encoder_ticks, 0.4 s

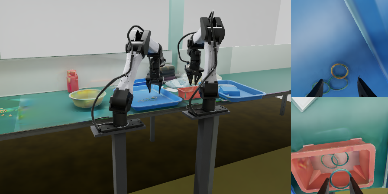R joints -17 91 63 -59 0 -9, 271 -313 83, 7 -1 -100, -14 -99 0, 28. L joints -44 130 108 -65 1 -11, 324 -85 43, 4 -4 -100, -55 -84 1, 50. Camera -957 515 455, 88 -37 -30, -39 -92 0
1850,3079,2767,1377,2044,1942,28,1548,3530,3276,1308,2056,1926,50

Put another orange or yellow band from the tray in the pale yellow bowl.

1849,3068,2725,1403,2047,1942,24,1548,3577,3283,1307,2053,1926,50
